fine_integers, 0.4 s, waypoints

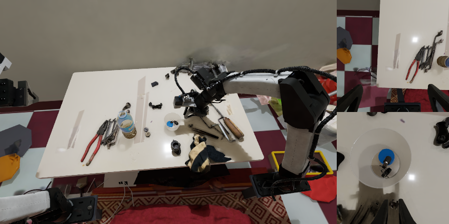R 323 -88 48, -3 53 -85, 100 3 -2, 15. L 273 445 307, 45 -1 -89, 0 -100 1, 94. Camera -77 43 691, 55 -7 -83, -12 -99 0
32255,-8843,4829,-18670,-19204,-5216,1483,27252,44545,30682,30507,-30,7263,9400

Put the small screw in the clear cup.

31418,-8425,10797,-22655,-17016,-4715,855,27243,44536,30694,30504,-39,7266,9400
